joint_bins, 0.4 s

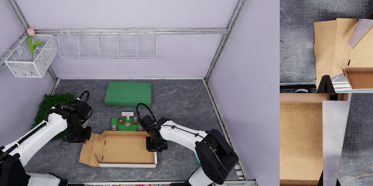R joints 41 89 53 -54 -1 41, 186 -139 30, -1 2 -100, -2 -100 -2, 8. L joints -21 79 61 -71 2 -22, 205 215 105, 0 -4 -100, 1 -100 4, 0. Camera -128 -54 864, 65 -1 -76, -1 -100 0

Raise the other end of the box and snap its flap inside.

128 128 128 128 128 128 0 196 123 120 126 156 194 0
